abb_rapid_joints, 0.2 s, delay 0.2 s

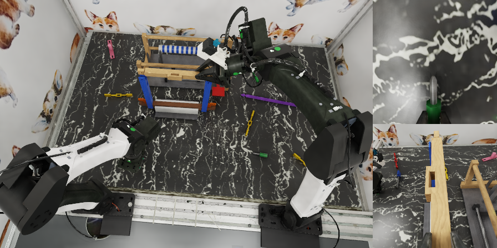R joints 29 112 101 -39 -52 -46, 380 24 242, 1 88 -47, 100 0 4, 18. L joints -36 79 34 -51 -8 -114, 149 236 16, 0 19 -98, 98 -17 -4, 12. Camera -33 35 801, 40 3 -92, 8 -100 1
T_ROB_R: MoveAbsJ [29.3,111.8,100.8,-39.2,-51.7,-46.1], vmax, fine, tool0;
T_ROB_R: g_MoveTo 17.9;
T_ROB_L: MoveAbsJ [-35.7,78.7,34.3,-50.9,-8.3,-114.1], vmax, fine, tool0;
T_ROB_L: g_MoveTo 12.2;

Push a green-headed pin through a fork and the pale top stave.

T_ROB_R: MoveAbsJ [29.2,113.7,98.5,-38.7,-50.4,-46.1], vmax, fine, tool0;
T_ROB_R: g_MoveTo 0.0;
T_ROB_L: g_MoveTo 0.0;
